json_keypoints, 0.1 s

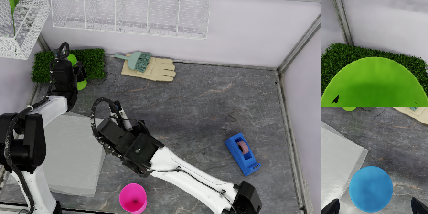R 283 100 211, 58 29 -76, 43 -90 -1, 90. L 582 385 132, 85 36 -38, 39 -92 1, 80. Camera 14 -29 913, 47 2 -88, 8 -100 2
{"right": {"points": [212.9, 64.9, 302.3, 258.6, 149.3, 211.6, 306.5, 50.0, 210.4]}, "left": {"points": [479.7, 341.3, 177.5, 601.4, 338.7, 132.2, 562.4, 430.4, 131.5]}}

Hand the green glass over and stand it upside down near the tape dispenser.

{"right": {"points": [219.7, 43.6, 306.2, 263.1, 137.8, 224.3, 309.0, 37.9, 208.8]}, "left": {"points": [455.7, 321.2, 207.1, 575.3, 315.2, 163.2, 543.7, 394.8, 151.4]}}
